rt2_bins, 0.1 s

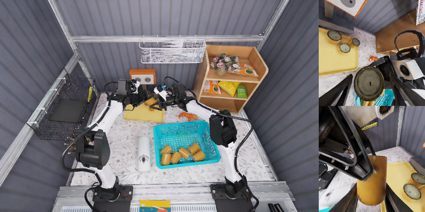R 445 104 201, 0 97 -23, 96 -6 -26, 47. L 457 127 244, 52 -65 -54, -12 -69 71, 77. Camera -123 60 873, 63 0 -77, -2 -100 -1

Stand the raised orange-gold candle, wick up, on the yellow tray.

0 128 128 128 128 128 128 251 128 128 128 128 128 128 34
